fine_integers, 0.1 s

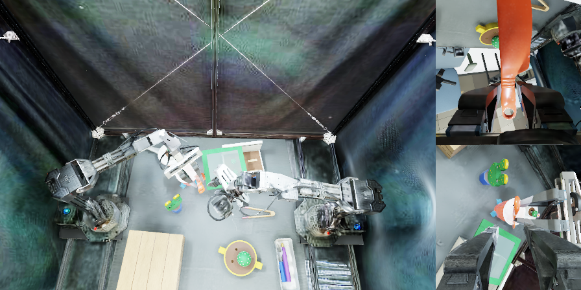R 47 -5 346, 10 63 -77, 59 58 55, 29. L 82 49 284, -59 -60 -55, 55 -79 28, 20. Camera -210 -10 1220, 43 -1 -90, 2 -100 2
4663,-538,34644,-9416,-26817,-10110,2884,8170,4892,28442,23277,5427,-10907,1964

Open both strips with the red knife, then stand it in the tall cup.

4667,-545,34619,-9416,-26817,-10110,3004,8288,4614,29837,23029,5191,-10786,0
